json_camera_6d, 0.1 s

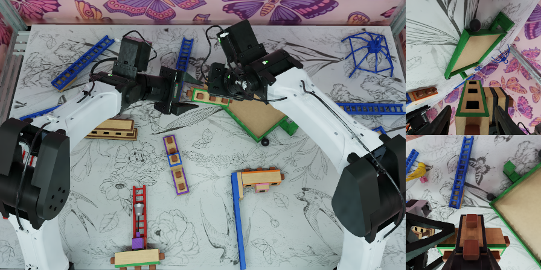R 34 -113 821, -34 -2 94, 93 12 34, 31. L -17 -99 852, 82 4 56, 20 -95 -23, 54. Camera 866, 0 -40 -92
{"right": {"position": [0.034, -0.113, 0.821], "rotation": [0.124, -0.992, 0.021, 0.931, 0.124, 0.343], "gripper": 0.031}, "left": {"position": [-0.017, -0.099, 0.852], "rotation": [-0.528, -0.301, 0.794, 0.203, -0.953, -0.226], "gripper": 0.054}}

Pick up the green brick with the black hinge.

{"right": {"position": [0.034, -0.113, 0.821], "rotation": [0.124, -0.992, 0.021, 0.931, 0.123, 0.343], "gripper": 0.000}, "left": {"position": [-0.017, -0.099, 0.852], "rotation": [-0.527, -0.300, 0.795, 0.201, -0.953, -0.226], "gripper": 0.015}}
